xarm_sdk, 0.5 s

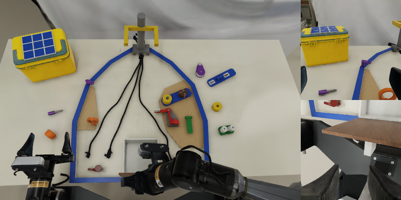R 39 11 222, -8 43 -90, 1 -90 -43, 33. L 185 299 202, 100 4 -9, 3 -100 -3, 99. Camera 9 14 857, 42 -5 -90, -2 -100 5
right.set_servo_cartesian([39.1, 10.9, 222.3, -154.4, 4.2, 2.3])
right.set_gripper_position(285)
left.set_servo_cartesian([184.5, 298.8, 202.1, -161.4, -84.5, -16.5])
left.set_gripper_position(850)

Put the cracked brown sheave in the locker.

right.set_servo_cartesian([120.2, 19.5, 243.6, -156.7, -2.9, 2.0])
right.set_gripper_position(363)
